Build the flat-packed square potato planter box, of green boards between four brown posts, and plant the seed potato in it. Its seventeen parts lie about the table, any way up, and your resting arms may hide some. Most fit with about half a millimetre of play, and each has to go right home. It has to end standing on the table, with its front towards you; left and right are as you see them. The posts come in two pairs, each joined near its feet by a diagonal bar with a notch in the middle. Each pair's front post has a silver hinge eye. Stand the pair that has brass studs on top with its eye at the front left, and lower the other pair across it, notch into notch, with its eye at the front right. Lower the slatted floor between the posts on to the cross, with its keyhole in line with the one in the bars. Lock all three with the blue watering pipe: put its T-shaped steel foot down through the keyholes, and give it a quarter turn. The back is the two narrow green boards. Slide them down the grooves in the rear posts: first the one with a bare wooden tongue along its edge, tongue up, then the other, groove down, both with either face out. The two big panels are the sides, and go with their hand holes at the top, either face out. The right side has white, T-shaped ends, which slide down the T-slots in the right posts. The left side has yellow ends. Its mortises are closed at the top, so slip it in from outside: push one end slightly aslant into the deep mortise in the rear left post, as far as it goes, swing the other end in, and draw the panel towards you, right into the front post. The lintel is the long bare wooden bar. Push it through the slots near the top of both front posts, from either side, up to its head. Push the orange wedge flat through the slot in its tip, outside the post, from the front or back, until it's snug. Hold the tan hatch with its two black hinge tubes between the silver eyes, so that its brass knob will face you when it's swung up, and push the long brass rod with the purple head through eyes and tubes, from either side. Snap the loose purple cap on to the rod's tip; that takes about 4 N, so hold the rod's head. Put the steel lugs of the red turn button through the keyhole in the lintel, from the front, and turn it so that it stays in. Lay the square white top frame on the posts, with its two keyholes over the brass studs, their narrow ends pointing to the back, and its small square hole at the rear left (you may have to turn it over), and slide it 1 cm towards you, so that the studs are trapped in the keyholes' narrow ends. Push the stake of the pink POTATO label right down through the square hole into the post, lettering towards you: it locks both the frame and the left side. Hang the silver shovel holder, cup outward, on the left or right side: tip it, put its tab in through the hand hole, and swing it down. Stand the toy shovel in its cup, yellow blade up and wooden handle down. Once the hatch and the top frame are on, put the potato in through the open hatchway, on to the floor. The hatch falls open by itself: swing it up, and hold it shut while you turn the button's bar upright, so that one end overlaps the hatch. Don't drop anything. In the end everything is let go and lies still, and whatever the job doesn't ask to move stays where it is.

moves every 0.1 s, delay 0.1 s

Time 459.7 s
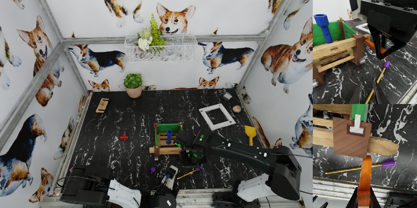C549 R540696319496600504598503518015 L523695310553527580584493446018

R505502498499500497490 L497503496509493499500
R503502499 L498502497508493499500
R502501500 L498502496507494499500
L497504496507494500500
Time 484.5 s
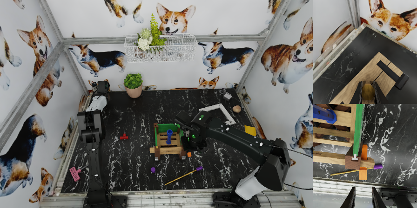C549 R541684331500600503598500518026 L402705435455569557579501562017

L515503457499489499490
L513488469502491500490
L513473476507490500490
L511471474508488500490
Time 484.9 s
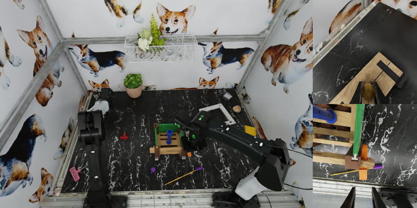C549 R541684331500600503598500518026 L406712422451573548574506567017

L511478461506485500490
L507485468504487500490
L508488466503487500490
L509490463503487500490
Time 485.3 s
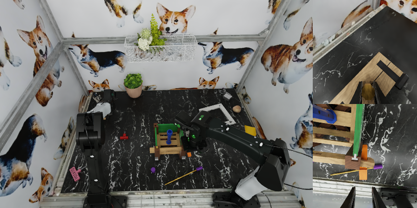C549 R541684331500600503598500518026 L409708414446570546567503574017

L510491452502485500490
L508489463502488500490
L508489463502487500490
L508491458501486500490
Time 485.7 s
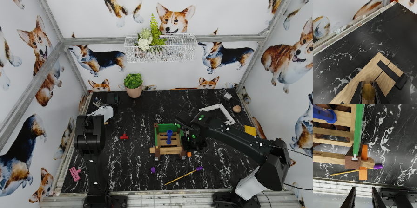C549 R541684331500600503598500518026 L413706404442570542559501581017

L510494447499485500490
L507495456498487501490
L507494456498487501490
L506495453498486501490
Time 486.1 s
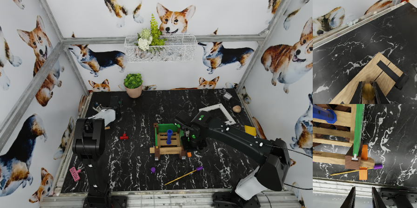C549 R541684331500600503598500518026 L416705393438569537550499587017

L508497443497484501490
L506496453497487501490
L506495453497487502490
L505496449497486502490
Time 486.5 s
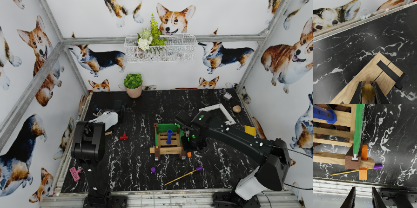C549 R541684331500600503598500518026 L420704383435570531541497591017

L506496441496485502490
L504496450495487503490
L501505459496489503490
L498513465495491503490
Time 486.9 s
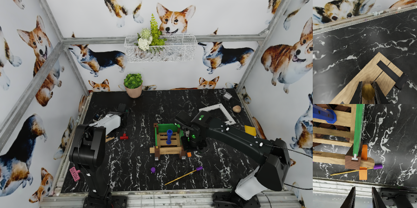C549 R541684331500600503598500518026 L424703373433570525531495595017

L497518467495493503490
L497517474495495504490
L497516482496497504490
L496514487496498504490
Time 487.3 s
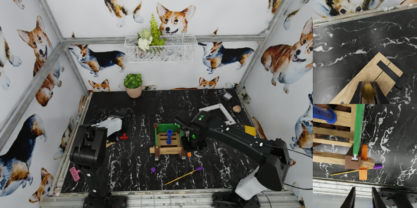C549 R541684331500600503598500518026 L424708368433571521525495597017

L496515487495498504490
L495514486494498504490
L495514485493498504490
L495514485493499504490
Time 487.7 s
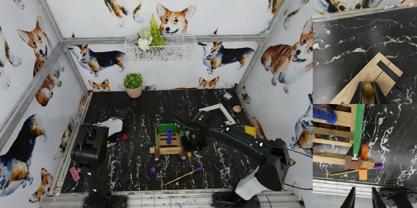C549 R541684331500600503598500518026 L424711368432571522524493597017

L495515484493499504490
L495514484493499504490
L495510484493499504490
L495508485493499504490
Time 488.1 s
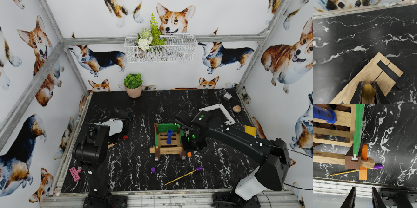C549 R541684331500600503598500518026 L424713368432571522524493597017

L495506484493499504490
L495506484492499504490
L495506483492499504490
L496506484492499504490
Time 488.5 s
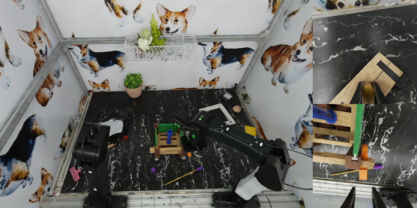C549 R541684331500600503598500518026 L424714368432570521524494597017

L497504487494499503490
L498501492496500502490
L499500496
hold
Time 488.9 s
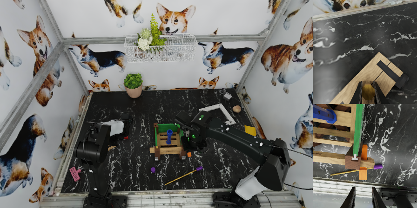C549 R541684331500600503598500518026 L423715365430569517523500597017

hold
hold
L500499501501500500514
L500499501501500500511
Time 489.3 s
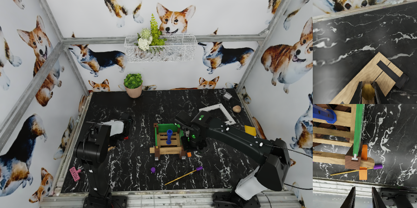C549 R541684331500600503598500518026 L423715364430569516523501597017

L500499501501500500510
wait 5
L502500501
L502500502
hold
hold
hold
L505495500
L510491499
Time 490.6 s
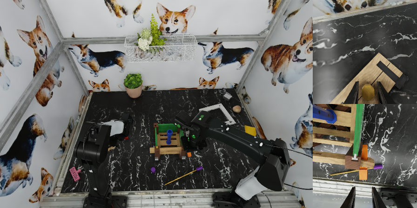C549 R541684331500600503598500518026 L423715364429569517523501597028

L514486497
L516481497
L515478496
L514477495
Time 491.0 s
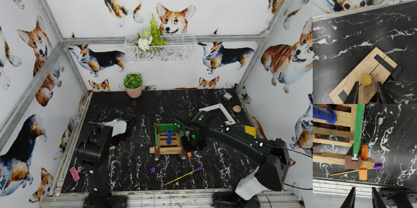C549 R541684331500600503598500518026 L428712364430569518525500597028

L514478493
L514479492
L512479491499497497500
L510478490499496494500
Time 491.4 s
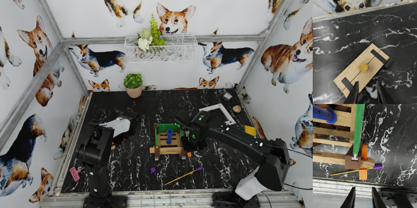C549 R541684331500600503598500518026 L433707364430569519525499597028

L503482491500492487500
L499487493501489481500
L494494494501488477500
L491498494501487475500
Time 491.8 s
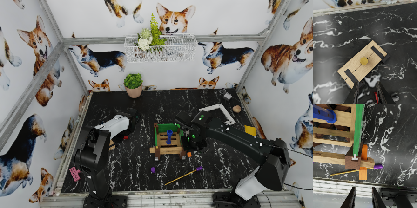C549 R541684331500600503598500518026 L434703362437576517518494598028

L492500495501488474505
L495501497502489473505
L497501499503490472500
L498500501504490472500
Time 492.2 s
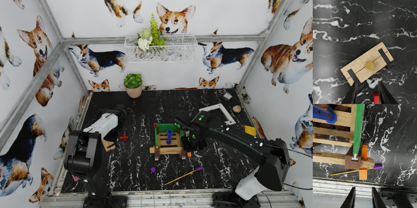C549 R541684331500600503598500518026 L430703361454588510501489599032

L499499503505491472500
L499499504506491472500
L499498505506491472500
L499497505507491472500
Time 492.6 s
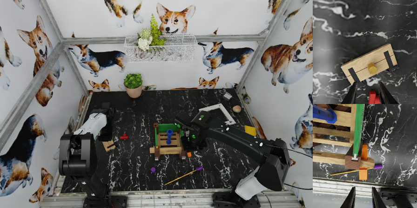C549 R541684331500600503598500518026 L426704360476597508484488598032

L500496505507491471500
L500495507508491471500
L500494507508491471500
L500494508508491472500
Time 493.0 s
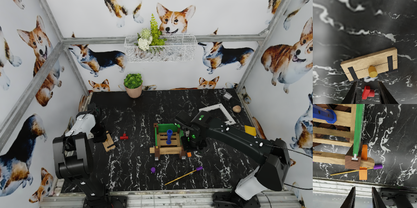C549 R541684331500600503598500518026 L423705359500599511468490594032

L500494508508492473500
L501495508507492474500
L502497507505495478500
L502497507505494478500
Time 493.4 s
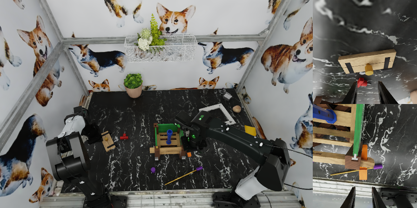C549 R541684331500600503598500518026 L420704360520596518455492589032

L501497506505494477500
L500496504505494480500
L502496503503497485500
L505495503503499490500
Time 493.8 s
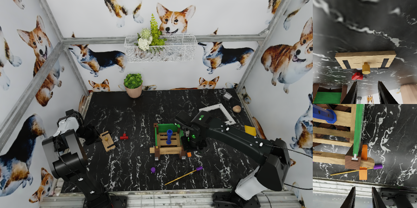C549 R541684331500600503598500518026 L418705360534591524448497585032

L506496503502500493500
L504497502501500494500
L503498502501500495500
L502498502501500495500
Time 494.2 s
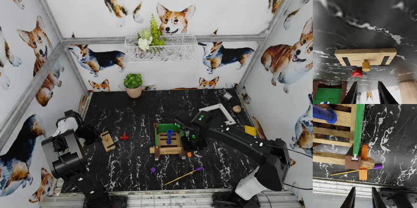C549 R541684331500600503598500518026 L419704361537589525448498585032

L501498501500500496500
hold
hold
hold
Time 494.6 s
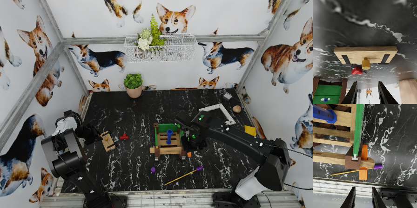C549 R541684331500600503598500518026 L420704361540588526447499585032

hold
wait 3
L504510503
L508518505
L509519505500501500500
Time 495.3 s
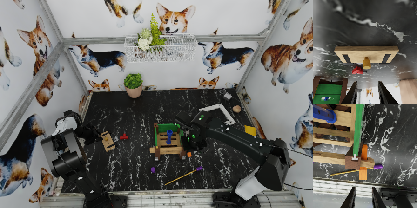C549 R541684331500600503598500518026 L420704361541588526447500585032

L510521505
L511519506
L510517506
L509516505
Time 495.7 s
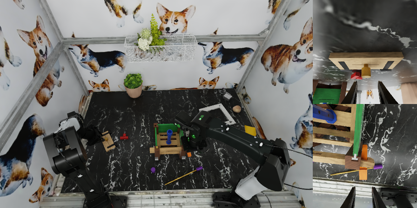C549 R541684331500600503598500518026 L422709362541588525448500586032

L508514504
L507513503
L508513503
L508513503
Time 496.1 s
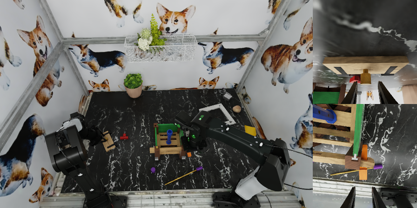C549 R541684331500600503598500518026 L423712363541587525448500585032

L508513503
L507511501
L506508500
L505506500
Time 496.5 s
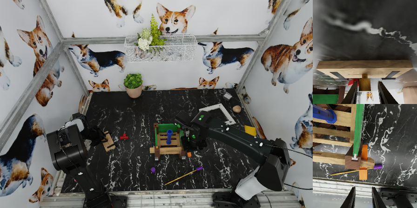C549 R541684331500600503598500518026 L424714364541587526448500585032

L505505499
L505505499
L506505499
L505505499
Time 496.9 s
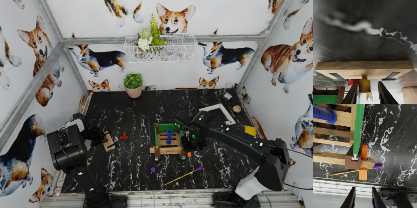C549 R541684331500600503598500518026 L424715365541587526448499585032

L502503499
hold
hold
hold
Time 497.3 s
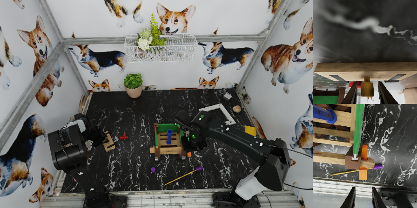C549 R541684331500600503598500518026 L425716364541587526448500585032

hold
L500500499500500501468
L500500499500500501468
L499500500500500501485
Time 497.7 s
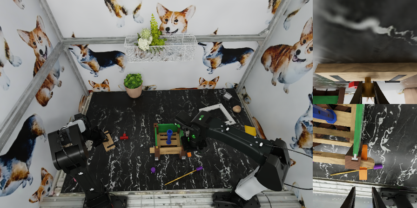C549 R541684331500600503598500518026 L425716364541587526448500585017

L499500500500500501485
L499500500500500501485
L499494500
L499489500
L500477500
L500464500
L500466500
L500471502
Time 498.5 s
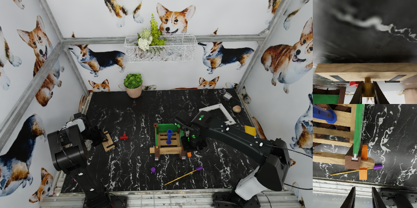C549 R541684331500600503598500518026 L425713364540588524448501585017

L501482501
L501488500
L501488503
L500487504
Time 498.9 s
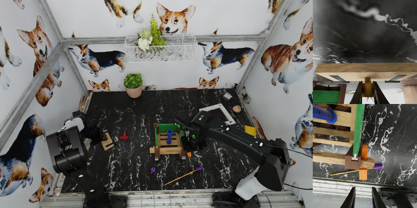C549 R541684331500600503598500518026 L425710363540588524448501585017

L500488504
L500490504
L501494502
L502498501
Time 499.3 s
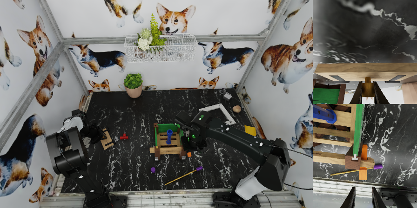C549 R541684331500600503598500518026 L425708364540588525448500585017

L501499501
hold
hold
hold
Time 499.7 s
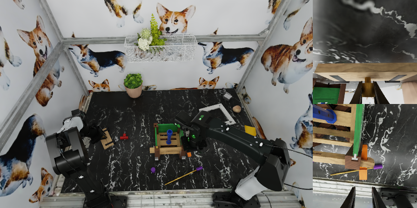C549 R541684331500600503598500518026 L425707364540588525448500585017

hold
hold
R503499499501492503500
R506498498503484507500
R508498497505478510500
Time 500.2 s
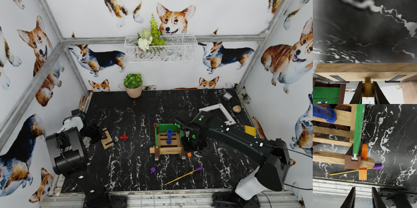C549 R541684331499600503598500521026 L425707364541588525448500585017

R507495499507475512500
R504497501508473513505
R502500502508471513505
R502503502508471513500
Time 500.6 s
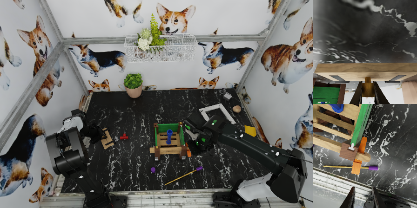C549 R547684329489599506591507541028 L425707364541588525448500585017

R501503502508470514500
R500503502509470515500
R499503502509469515500
R498504501509468515500
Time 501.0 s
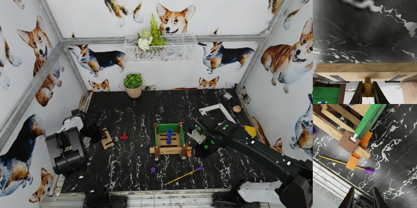C549 R551687328477597507577514562030 L425707364541588525448500585017

R498505501509468515500
R498506500510468515500
R498506500510468515500
R498506500510468516500
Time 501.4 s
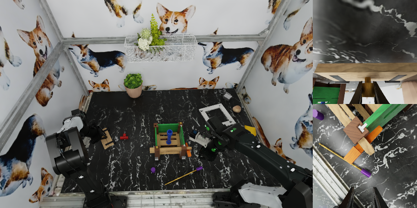C549 R554691328466594504557518580030 L425707364541588525448500585017

R498507500510468516500
R499508498510468516505
R499509497510467516505
R500510497510467516500
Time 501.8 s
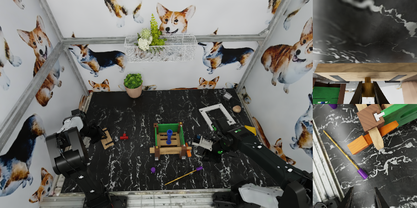C549 R558695327455589499533517593033 L425707364541588525448500585017

R500513497509467516500
R501514496509467517500
R501515495509468517500
R501515494508469517500
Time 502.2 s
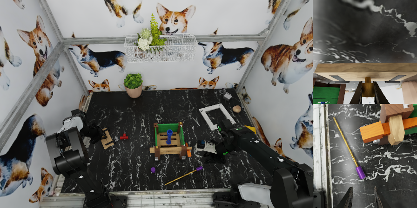C549 R561701327447584490504514599034 L425707364541588525448500585017

R500514493508472516500
R499510494507477514500
R498508494506481512500
R498506496504485511500
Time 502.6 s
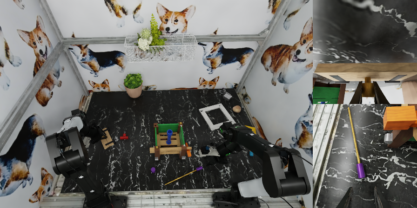C549 R563706327442579481479507597034 L425707364541588525448500585017

R498506496502488510500
R498506496501490509500
R498505496501491509500
R498505496501492508500
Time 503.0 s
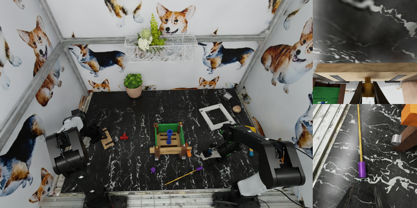C549 R564709326441577477466502594034 L425707364541588525448500585017

R498503496500494507500
R497501496499496506500
R496499496498498506500
R496498497498500505500
